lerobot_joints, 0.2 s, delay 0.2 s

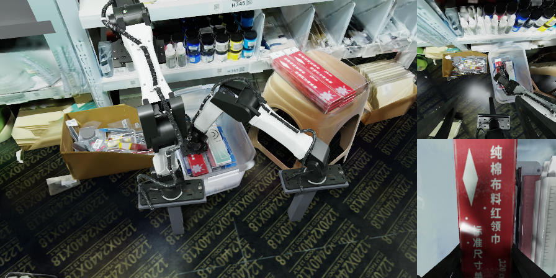R joints 57 155 90 -11 14 44, 295 146 108, 34 7 -94, 19 -98 0, 56. L joints 13 76 97 -83 5 11, 274 277 612, 48 2 -88, 2 -100 -1, 94. Camera -499 177 1250, 59 -7 -80, -12 -99 0
{"right_j1.pos": 56.6, "right_j2.pos": 155.4, "right_j3.pos": 90.2, "right_j4.pos": -10.6, "right_j5.pos": 14.3, "right_j6.pos": 43.9, "right_grip.pos": 60, "left_j1.pos": 13.4, "left_j2.pos": 76.4, "left_j3.pos": 97.5, "left_j4.pos": -83.2, "left_j5.pos": 5.4, "left_j6.pos": 10.6, "left_grip.pos": 100}

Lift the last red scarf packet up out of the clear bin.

{"right_j1.pos": 56.5, "right_j2.pos": 139.0, "right_j3.pos": 85.5, "right_j4.pos": -22.9, "right_j5.pos": 13.8, "right_j6.pos": 43.7, "right_grip.pos": 53, "left_j1.pos": 13.4, "left_j2.pos": 76.4, "left_j3.pos": 97.5, "left_j4.pos": -83.2, "left_j5.pos": 5.4, "left_j6.pos": 10.6, "left_grip.pos": 100}
